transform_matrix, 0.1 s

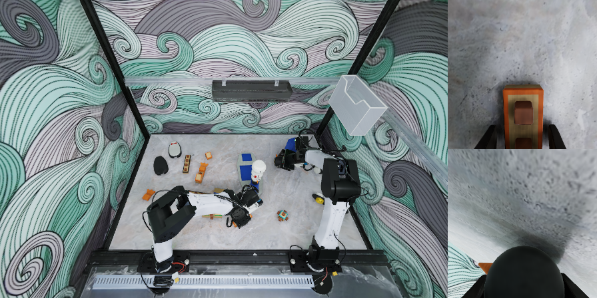R 492 -258 34, 46 37 -81, -89 21 -41, 63. L 174 -22 16, 13 -23 -97, -87 -49 0, 47. Camera -138 68 869, 66 -1 -75, 0 -100 0
right matrix: -0.018 -0.888 0.460 0.492 -0.905 0.210 0.370 -0.258 -0.425 -0.410 -0.807 0.034; gripper: 0.063
left matrix: 0.478 -0.869 0.128 0.174 -0.839 -0.495 -0.229 -0.022 0.262 0.002 -0.965 0.016; gripper: 0.047

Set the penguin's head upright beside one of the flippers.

right matrix: 0.009 -0.879 0.477 0.491 -0.912 0.188 0.364 -0.260 -0.409 -0.439 -0.800 0.064; gripper: 0.021
left matrix: 0.479 -0.870 0.115 0.172 -0.843 -0.493 -0.216 -0.020 0.245 0.006 -0.970 0.014; gripper: 0.048
